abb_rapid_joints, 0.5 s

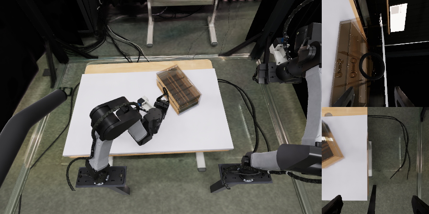R joints -12 77 99 -84 -7 -11, 275 -349 318, 47 2 -88, 1 -100 -2, 93. L joints -51 117 33 76 -30 -86, 345 23 93, 93 -34 -13, 7 -17 98, 57. Camera -148 36 842, 51 1 -86, -2 -100 -2
T_ROB_R: MoveAbsJ [-12.4,77.2,98.6,-84.2,-7.1,-10.7], vmax, fine, tool0;
T_ROB_R: g_MoveTo 93.2;
T_ROB_L: MoveAbsJ [-50.7,117.3,32.6,76.3,-30.3,-86.4], vmax, fine, tool0;
T_ROB_L: g_MoveTo 57.0;

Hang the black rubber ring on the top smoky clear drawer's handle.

T_ROB_L: MoveAbsJ [-50.4,108.3,28.2,68.9,-30.4,-84.7], vmax, fine, tool0;
T_ROB_L: g_MoveTo 57.7;
